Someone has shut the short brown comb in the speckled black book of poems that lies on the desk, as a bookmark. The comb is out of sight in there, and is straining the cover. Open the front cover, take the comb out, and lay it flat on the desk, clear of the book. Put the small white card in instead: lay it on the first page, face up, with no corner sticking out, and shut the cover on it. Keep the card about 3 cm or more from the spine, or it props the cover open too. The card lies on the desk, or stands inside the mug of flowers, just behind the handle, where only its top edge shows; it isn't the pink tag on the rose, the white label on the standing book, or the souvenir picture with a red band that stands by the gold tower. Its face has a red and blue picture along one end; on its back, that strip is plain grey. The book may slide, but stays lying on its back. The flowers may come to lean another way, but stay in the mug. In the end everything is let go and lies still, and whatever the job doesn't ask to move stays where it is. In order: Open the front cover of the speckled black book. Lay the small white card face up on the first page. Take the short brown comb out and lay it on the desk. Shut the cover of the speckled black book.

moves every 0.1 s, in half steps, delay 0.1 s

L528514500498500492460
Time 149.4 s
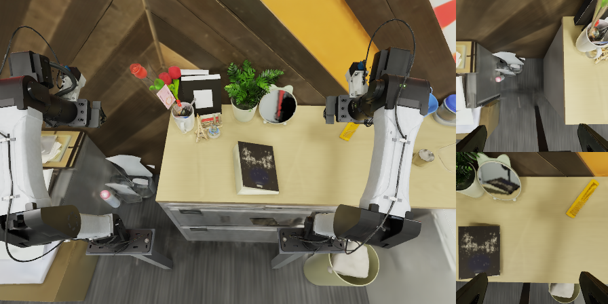C560 R576643359500586550600501498092 L399646358502588547600499497092

L555528496494502485460
L575536497492500477480
L562518496497498480500
L565514495499496477500
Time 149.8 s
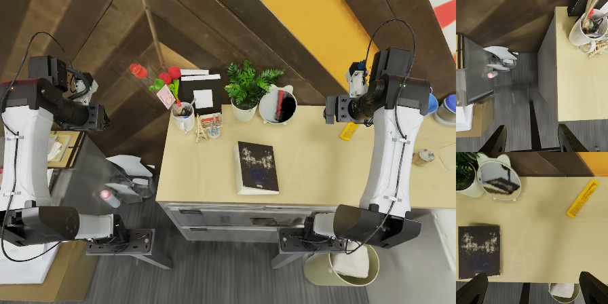C560 R576643359500586550600501498092 L407653358509591540600492496053

L575518494500498475500
L589526493498498471500
L568518493498498476500
L569516491497496473500
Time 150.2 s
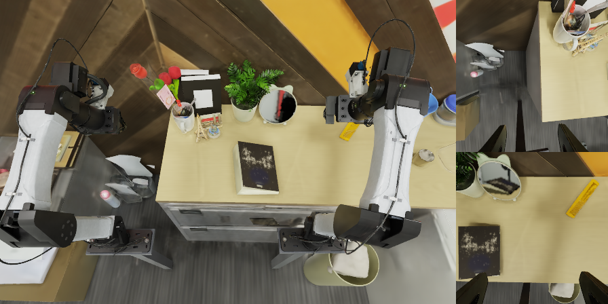C560 R576643359500586550600501498092 L417657357516591539599484495053

L576518492497496473500
L588526490494498469500
L568518490494498474500
L569518488492498473500
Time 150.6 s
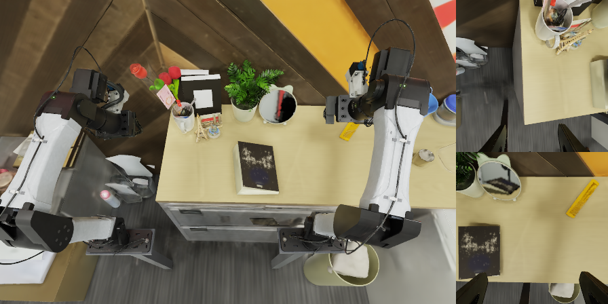C560 R576643359500586550600501498092 L427662357526590536596474496053

L577518490495498472500
L589526488493500468500
L568518486491498474500
L568516486491498474500
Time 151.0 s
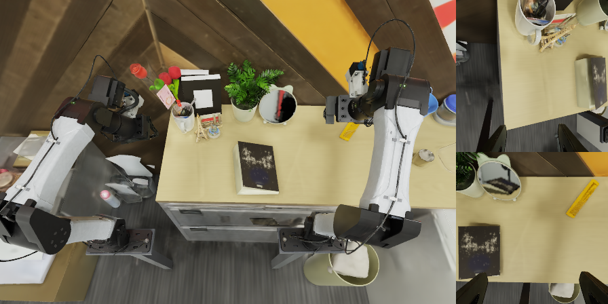C560 R576643359500586550600501498092 L438668357536587533593464496053

L575520489492498473500
L588528486490500469500
L566520485489500475500
L567522483486500476500
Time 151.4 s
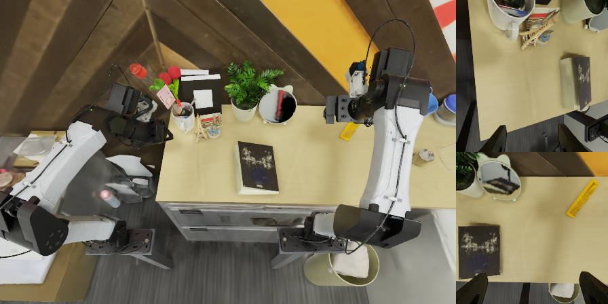C560 R576643359500586550600501498092 L449672357545583532588453496053

L575528489487500474500
L588538486483502472500
L564532484482500479500
L565532482482500479500
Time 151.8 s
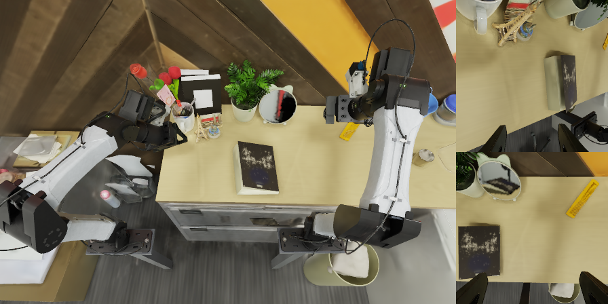C560 R576643359500586550600501498092 L460677357555578529583444497053

L572530486484500475500
L585538484482502471500
L564534481481502480500
L562534480480502479500
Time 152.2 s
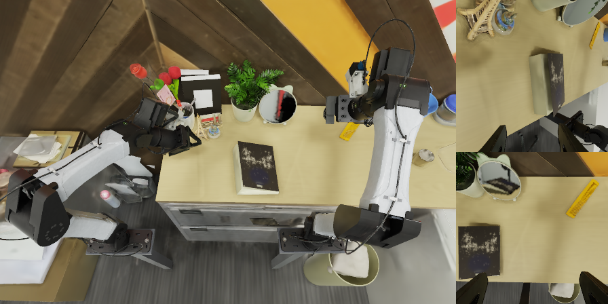C560 R576643359500586550600501498092 L471682357564572526575434498053

L571532485483502477500
L582540482483502474500
L561538477480502482500
L557540480480502486500
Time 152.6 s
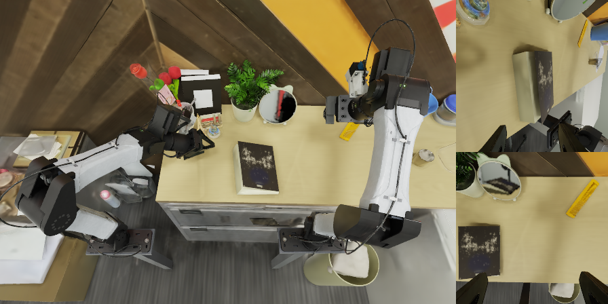C560 R576643359500586550600501498092 L483687357572565523567426500053

L563542490486502488500
L570548489487502490500
L552546486485502494500
L543540490488500498500
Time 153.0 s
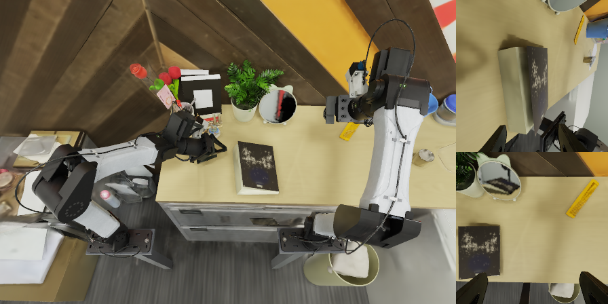C560 R576643359500586550600501498092 L493693356576562520563422502053

L539532497494498499500
L538530498
L535522504
L530514508
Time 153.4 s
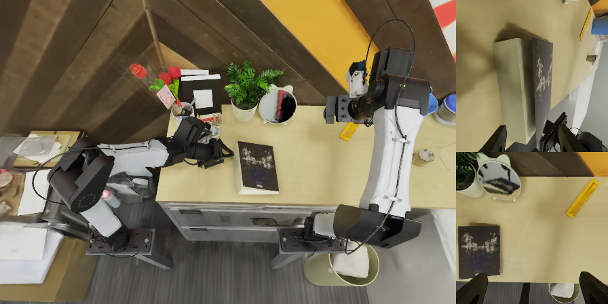C560 R576643359500586550600501498092 L498699355576562517562422505053

L529506510
L528500511
L529496514
L531492515
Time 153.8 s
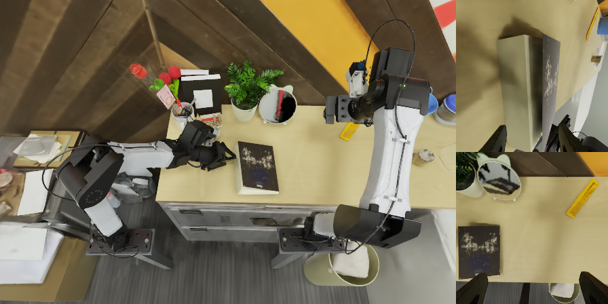C560 R576643359500586550600501498092 L500703355575564517563423507053

L532492513503500495500
L528490511503500495500
L524488511
L519484511505500496500
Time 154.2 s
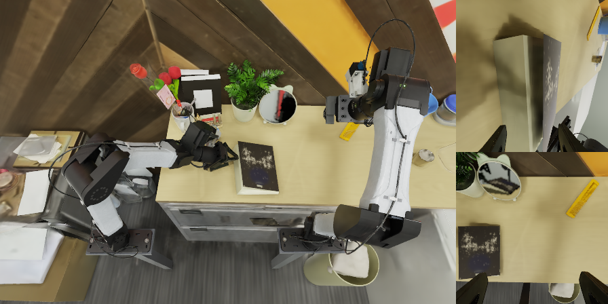C560 R576643359500586550600501498092 L502705355576563516563423507053

L519482511505500496500
L519482511505500496500
L519482511505500496500
L514486508
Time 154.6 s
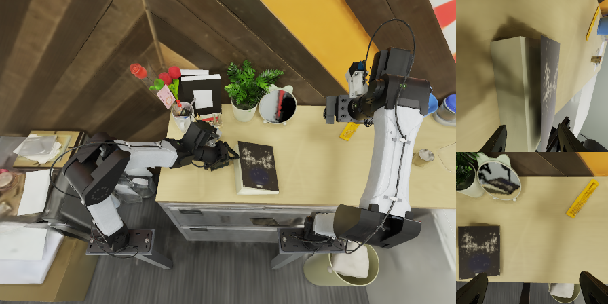C560 R576643359500586550600501498092 L503704356576563517563422506053

L507494504
hold
hold
hold
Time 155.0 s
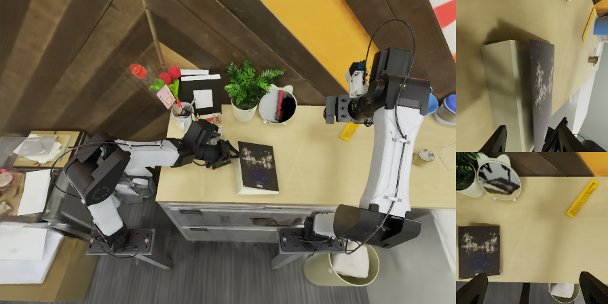C560 R576643359500586550600501498092 L504703356577562517562422505053

hold
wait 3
L521496484502500497500
L539492467502500492500
L549500445
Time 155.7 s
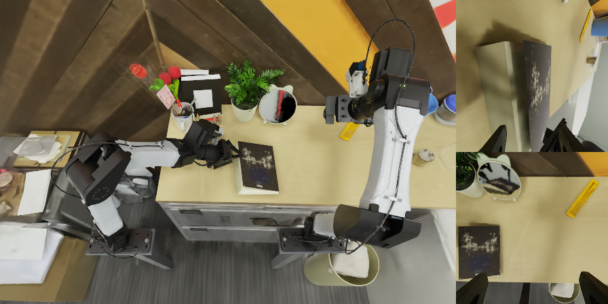C560 R576643359500586550600501498092 L507702356578560519560420503053

L543516432
L518524453494494506500
L512532459493492508500
L516536459495492509500
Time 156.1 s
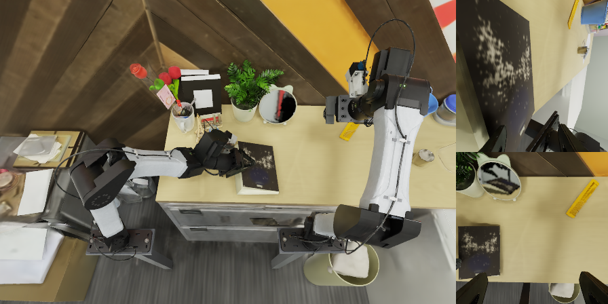C560 R576643359500586550600501498092 L517699347581556517557418501053

L519514467494494510500
L515486481496494511500
L524450507501492510500
L540428515505492507500
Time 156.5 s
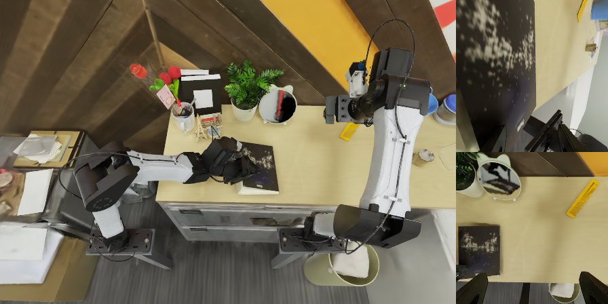C560 R576643359500586550600501498092 L520700341577562516562422504053

L534438512507494504500
L541450512508494507500
L545470509507494516500
L545478509508494514500
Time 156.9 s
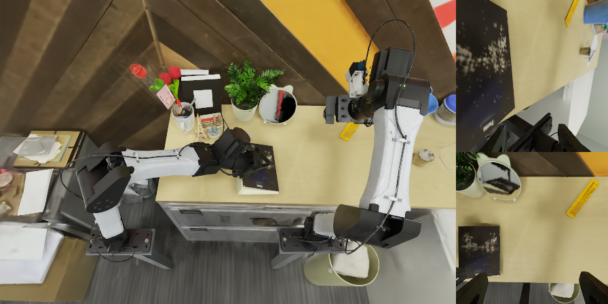C560 R576643359500586550600501498092 L528690342574564519565424503053

L555476513510494510500
L559480517507492511500
L552486518506494510500
L555492517505494507500
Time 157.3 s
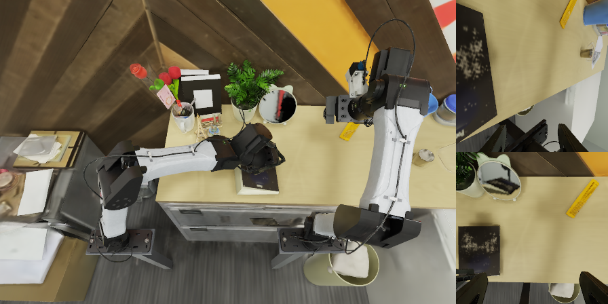C560 R576643359500586550600501498092 L539685343570567523569428501053

L562496521504492505500
L552500518502494504500
L550512512502494505500
L551516511502494505500
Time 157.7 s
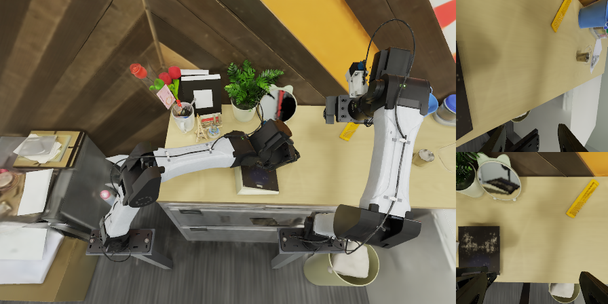C560 R576643359500586550600501498092 L550683346569568525570429501053

L554518510502494504500
L550524505502494504500
L528522504502494504500
L509514505502494504500
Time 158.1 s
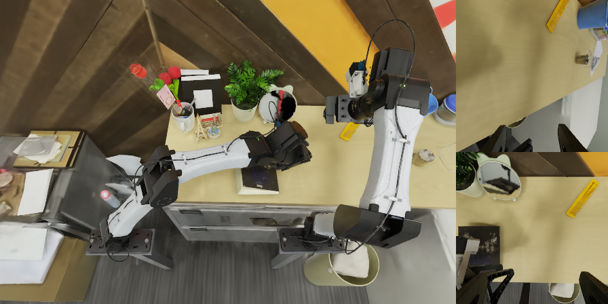C560 R576643359500586550600501498092 L559685346569568527570429501053

L472490500500496504500
L450466495
L429450487
L437434490
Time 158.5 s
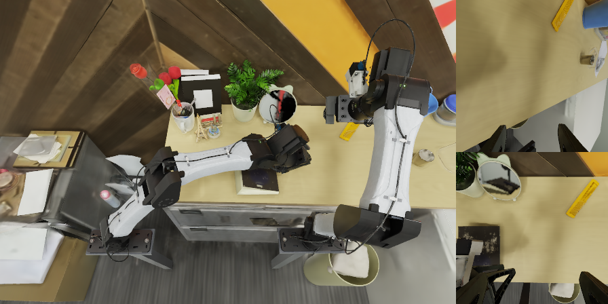C560 R576643359500586550600501498092 L558687345566570527572431502053

L427426503499486497500
L413442515493476501500
L406466520488470505500
L401472529487466507500
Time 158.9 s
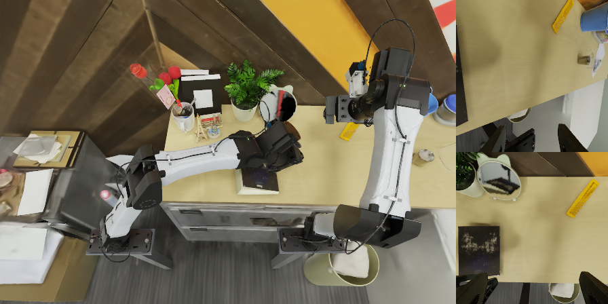C560 R576643359500586550600501498092 L549679343565571528572431506053

L394474537487462507500
L393474539487462507500
R479522497491498504500 L393470539486462504500
R458544497484496507500 L393470536486462504500
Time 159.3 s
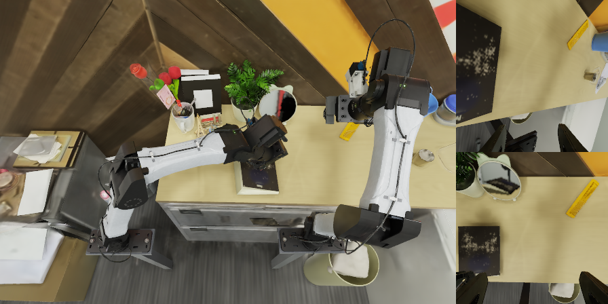C560 R576643359500586550600501499092 L536677347556576533573436523053

R446558495479498509500 L394474532486462504500
R444562494476500510500 L394476532486462504500
R443562495475502511500 L393478531485462506500
R446562497475502511500 L394480530487464507500
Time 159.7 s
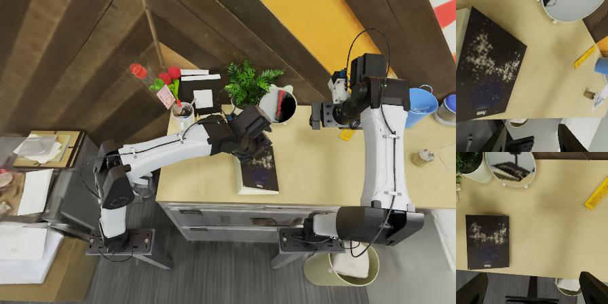C560 R565653358493592539600506503092 L521674352546581536569442543053

R445564496475502511500 L394478530488462505500
R442564497476502510500 L393478527488462505500
R444560498478502511500 L393480527488464505500
R442562497477502512500 L393482527487464507500
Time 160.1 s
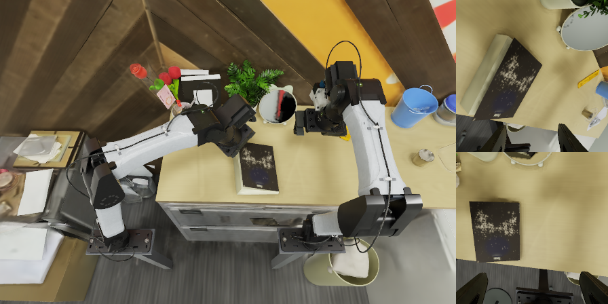C560 R557663357489596527599510503092 L509672356538585537563447556053

R440562496477500512500 L394484525487464507500
R438558495477500512500 L400484522488466505500
R454540497484500512500 L427480516493474501500
R462532499487502511500 L434478511495478502500
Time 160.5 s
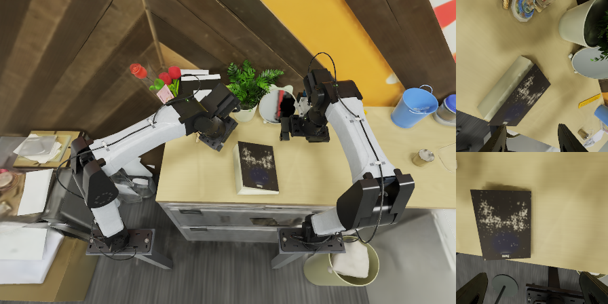C560 R549672356485598514599515503092 L496671360528589536555454570053

R464528498488500509500 L439480507495480502500
R463530497488500509500 L442478509495482502500
R467530497488500509500 L448474510498482499500
R471524498491500508500 L457470508499486497500
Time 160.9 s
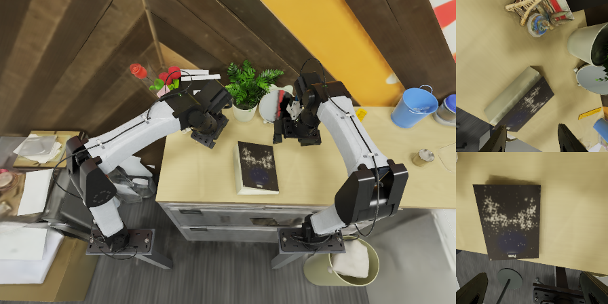C560 R544677356482598509598518502092 L489672362522591534550460577053

R476520498492500507500 L460468505502488497500
R476518498493500505500 L460468505502488497500
R478518499493500505500 L461470503501488498500
R478518499493498505500 L461472503499488497500
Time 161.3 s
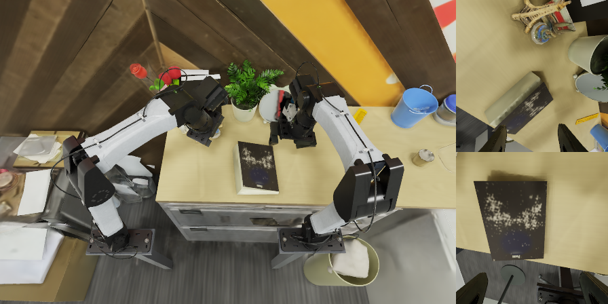C560 R542679356480598505598520502092 L485671363520592533546461580053

R480516498493498505500 L465472505501490498500
R483512497495500504500 L470472504502492497500
R488508498 L477474501502494497500
R489506499 L480476498502496497500
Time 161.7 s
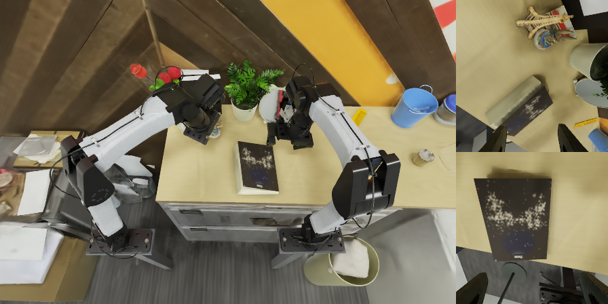C560 R540681356479598503598521501092 L483671364519593533544462581053

R491504500 L480476498
R491504500 L480476498
R491504500 L480476498
R494504499 L485478498
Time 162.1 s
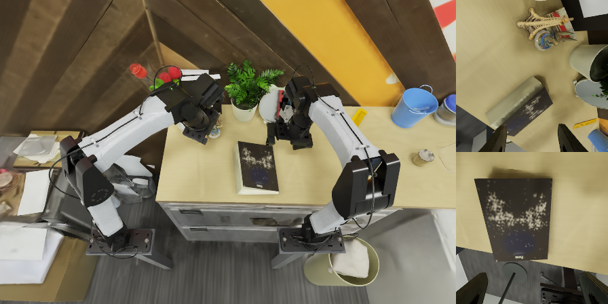C560 R540681356479598503598521501092 L482670364519593533543462582053

R496504500 L492486498
L497496498
hold
hold
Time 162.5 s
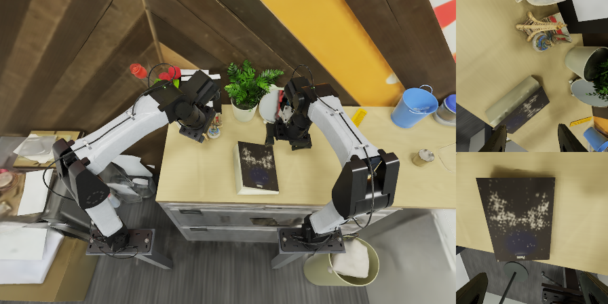C560 R539682355478597502597522501092 L481667364520592535542460582053

hold
hold
R524488502504500498500 L511514497506514494533
R550478505507500495500 L522526494510526490533
R569466507508500493500 L523542483513540489516
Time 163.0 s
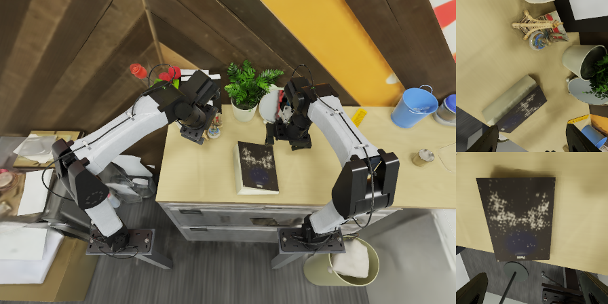C560 R540682356478597502597522501092 L482667365524590537542456580077

R582456509514498492500 L523550476514546492500
R581444516519496490500 L524554474513550493500
R580438520525494489500 L526554474515552494500
R581434518526494487500 L526554474516554493500
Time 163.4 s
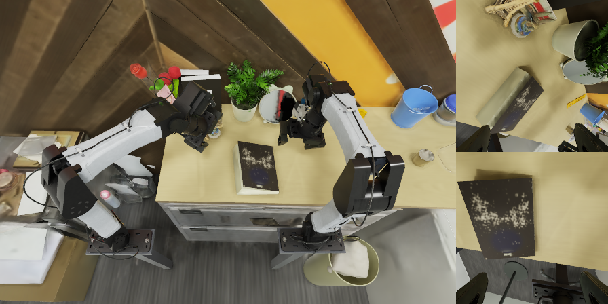C560 R550680356479598502598521497092 L487672364539582541550444566085

R585434516526494487500 L525556473516554493500
R586434514524494486500 L525554473517554491500
R585434511524492486500 L526554471517554491500
R584436510523492483500 L527554469517556491500
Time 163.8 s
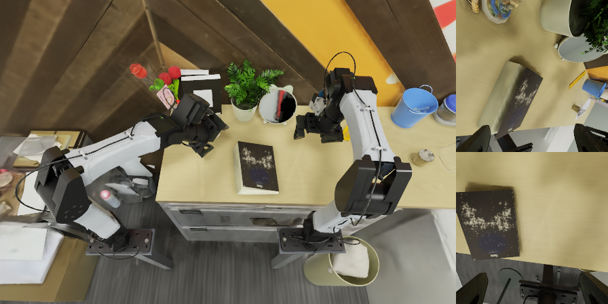C560 R563674359483598509598517497092 L492678363555574538558433546085

R585438509521492484500 L527552469517556491500
R585438509521494484500 L538562469517554491500
R580442509518494485500 L546574467516550493500
R559458506512492486500 L537580468507540499500
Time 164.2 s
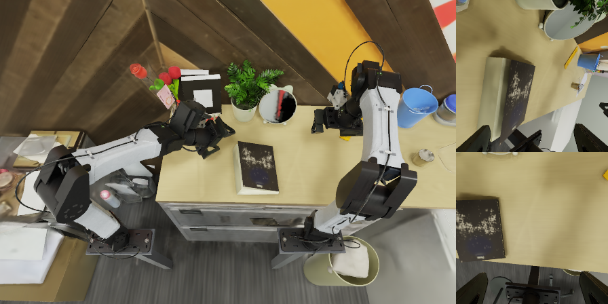C560 R575667360488598518599513498092 L498681362571563533558422523085

R545468505509492489500 L530588467502532505500
R537474503508494491500 L532576472502526505500
R537472503508496491500 L533570475501522503500
R533472503508498491500 L528570470500520504500
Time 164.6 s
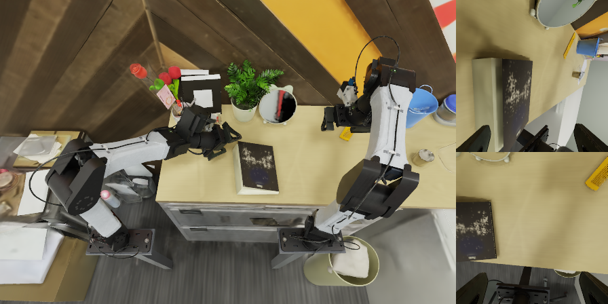C560 R582664361490597521600510500092 L503688362576559527558419512085

R530474501507498492500 L523564472499518506500
R528476500505498491500 L518562471499516506500
R525476500504498493500 L517558473499516506500
R525476500504498493500 L516556475499514506500
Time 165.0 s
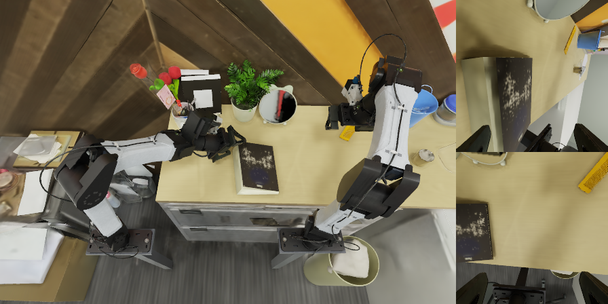C560 R584663361491597522600509501092 L506691361578558525558419509085

R525478500504498493500 L515556474497514505500
R523478499507498492500 L516554475498514503500
R519478499506498494500 L512550475497514505500
R517480498506500494500 L509548473496512507500
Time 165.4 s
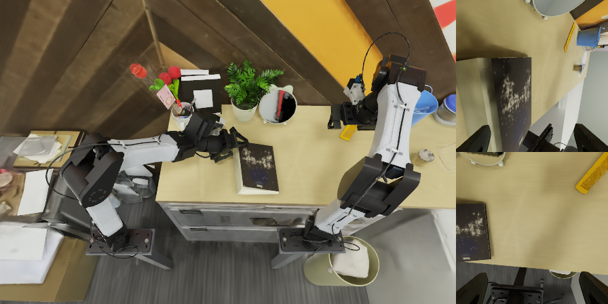C560 R585662361492597522600508501092 L508693361579557523557418507085

R516480500506500494500 L506544473498510508500
R514480499506500494500 L505542475499510506500
R514480499506500494500 L504542477499510506500
R510482499503500495500 L503542479498508508500
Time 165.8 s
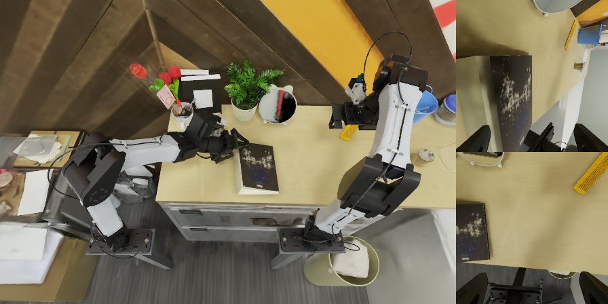C560 R586662361492597523600508501092 L509693361579557522557418506085

R506488497 L500540479496508507500
R504494498 L499524486498506503500
L499510493
hold
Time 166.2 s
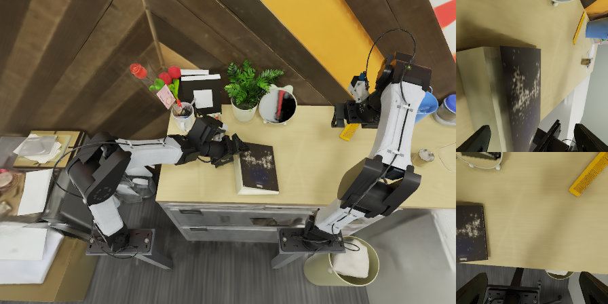C560 R587660361494597524600506501092 L509698358578560519560420505085

hold
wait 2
L516504479
L529506461497502501500
L522508464
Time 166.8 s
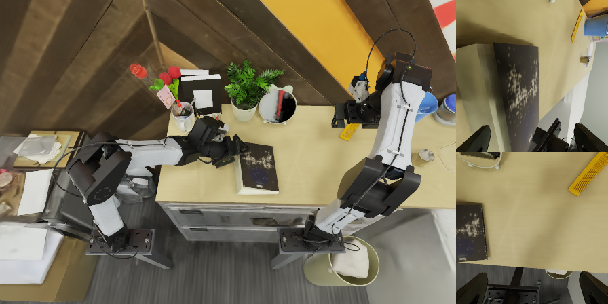C560 R587660361494597524600506501092 L511698356579558517559419502085

L517510473496494502500
L514510480496490502500
L517510478496488502500
L513508485496488502500
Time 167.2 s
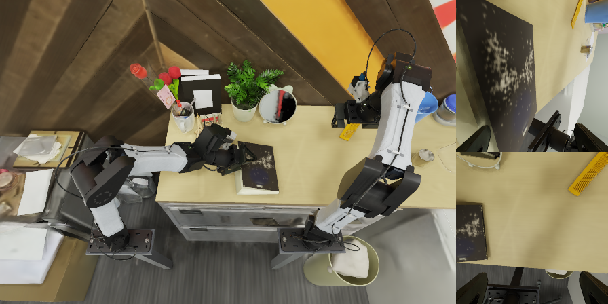C560 R587660361494597524600506501092 L516699348580558514559419501085

L509508496498488503500
L510506503498488503500
L511506504499490502500
L515502506500490500500
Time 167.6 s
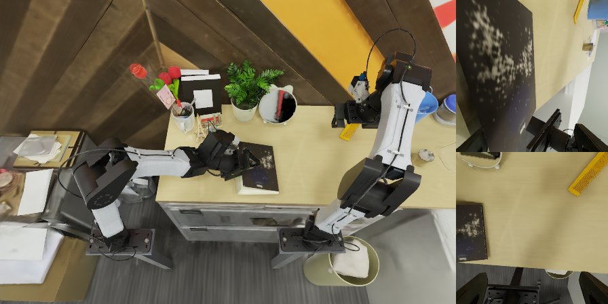C560 R587660361494597524600506501092 L518701344579560513560420502085

L516496509500490500500
L516494509500490500500
L516490512501490498500
L514484515501490498500
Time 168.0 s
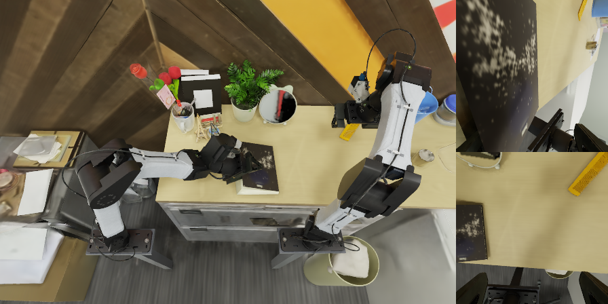C560 R587660361494597524600506501092 L519702343579560513561420502085

L512484519501490498500
L510484519501490498500
L510484519501490498500
L510484519502490497500
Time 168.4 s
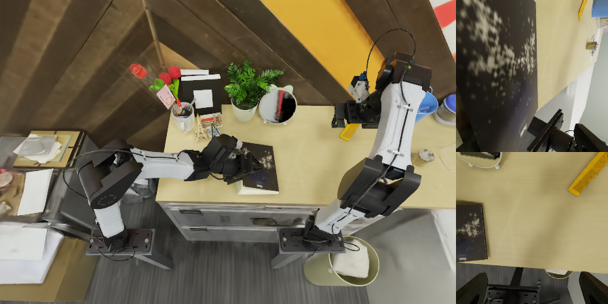C560 R587660361494597524600506501092 L520702343579560513561420503085

L510484519502490497500
L507486516501492498500
L506488510
L503492506
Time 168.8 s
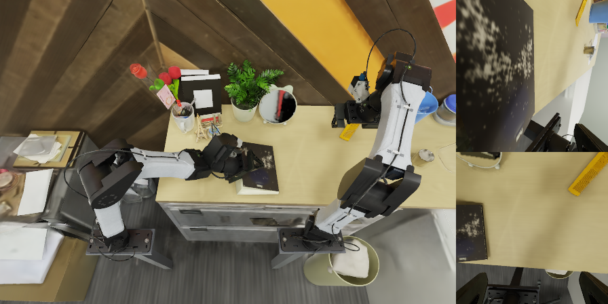C560 R587660361494597524600506501092 L521701344578560516560420505085

L501496503
L502496501
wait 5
L512484500
L525466500
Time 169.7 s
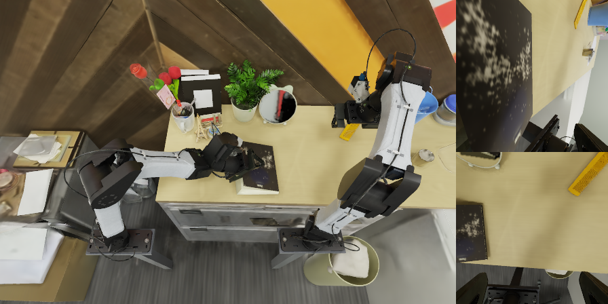C560 R587660361494597524600506501092 L521700345578560517560420505085

L543454501503500499500
L552450502504500500500
L556460502507498504500
L558468503508494507500
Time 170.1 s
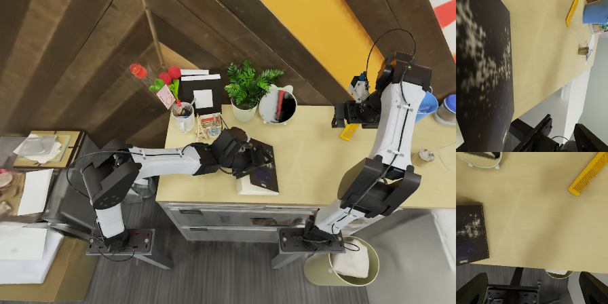C560 R587660361494597524600506501092 L528693345578561517561421504085

L565478502510494510500
L570482503511492513500
L572490506508492509500
L570494510506492506500
